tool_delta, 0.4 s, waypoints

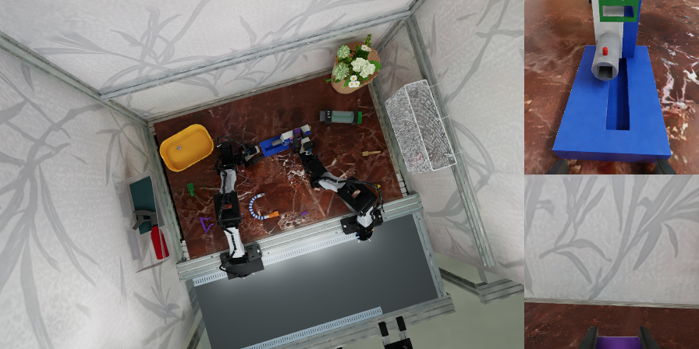R 152 1207 251, -35 -9 93, 94 2 35, 28. L -18 1361 183, 85 37 37, 40 0 -92, 58. Camera 1378, 0 100 5, 100 0 0

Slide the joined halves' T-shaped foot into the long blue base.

R499489504503501502488 L500500500500500500501
